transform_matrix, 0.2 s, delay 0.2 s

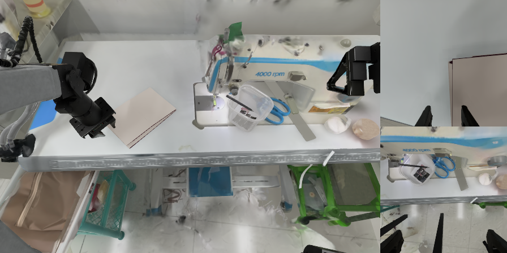R 280 -299 309, 46 -1 -89, -3 -100 0, 93. L 368 215 30, 13 -11 -99, 65 -74 16, 34. Camera 53 -4 566, 51 -4 -86, -3 -100 2
right matrix: 0.890 -0.028 0.455 0.280 -0.026 -1.000 -0.011 -0.299 0.455 -0.002 -0.890 0.309; gripper: 0.093
left matrix: 0.752 0.647 0.126 0.368 0.659 -0.744 -0.108 0.215 0.024 0.164 -0.986 0.030; gripper: 0.034

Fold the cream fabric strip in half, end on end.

right matrix: 0.890 -0.028 0.455 0.279 -0.026 -1.000 -0.011 -0.299 0.455 -0.003 -0.890 0.309
left matrix: 0.746 0.658 0.106 0.365 0.666 -0.734 -0.132 0.214 -0.008 0.169 -0.986 0.033; gripper: 0.036
